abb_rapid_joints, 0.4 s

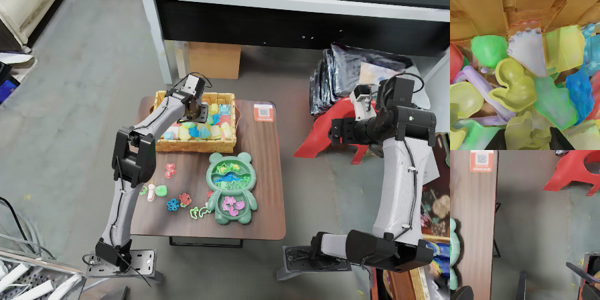R joints -13 77 99 -83 -6 -11, 280 -355 314, 48 0 -88, -2 -100 -1, 92. L joints -24 138 122 -47 0 -15, 525 74 66, 40 -18 -90, -19 -98 11, 36. Camera -120 9 933, 49 -3 -87, -3 -100 2
T_ROB_R: MoveAbsJ [-13.3,76.5,98.7,-83.1,-5.9,-10.7], vmax, fine, tool0;
T_ROB_R: g_MoveTo 91.8;
T_ROB_L: MoveAbsJ [-24.2,138.1,121.8,-47.2,0.3,-15.0], vmax, fine, tool0;
T_ROB_L: g_MoveTo 36.5;

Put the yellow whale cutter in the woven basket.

T_ROB_R: g_MoveTo 92.0;
T_ROB_L: MoveAbsJ [-24.1,138.4,122.1,-46.8,0.1,-14.9], vmax, fine, tool0;
T_ROB_L: g_MoveTo 58.4;
